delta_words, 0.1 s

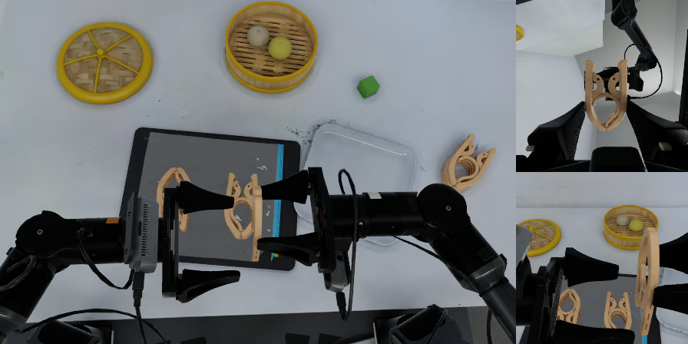R 39 559 144, -100 0 -3, 3 -26 -97, 68. L -11 576 122, 99 9 6, -9 25 96, 99. Camera 901, 5 94 35, 100 -5 0

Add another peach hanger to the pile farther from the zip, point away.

R left 1 up 16 near 7 tipnear 1 tipleft 3 close 6 L right 4 up 6 cw 1 tipright 1 open 1
